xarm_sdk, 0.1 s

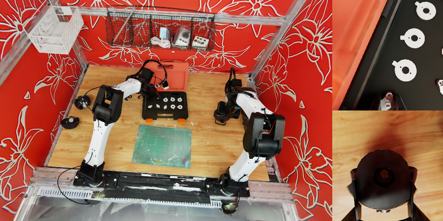R 355 -314 87, 16 -3 -99, -18 -98 0, 59. L 493 56 19, 24 -49 -84, -90 -43 -1, 16. Camera -153 -9 897, 54 1 -84, 6 -100 2
right.set_servo_cartesian([354.8, -314.4, 87.4, 179.8, -9.6, -10.3])
right.set_gripper_position(519)
left.set_servo_cartesian([493.4, 55.7, 18.6, -179.5, -32.7, -65.0])
left.set_gripper_position(145)

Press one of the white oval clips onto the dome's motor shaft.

right.set_servo_cartesian([349.2, -313.4, 95.8, 179.7, -8.4, -9.8])
right.set_gripper_position(424)
left.set_servo_cartesian([488.4, 57.8, 16.2, -180.3, -31.8, -64.5])
left.set_gripper_position(100)
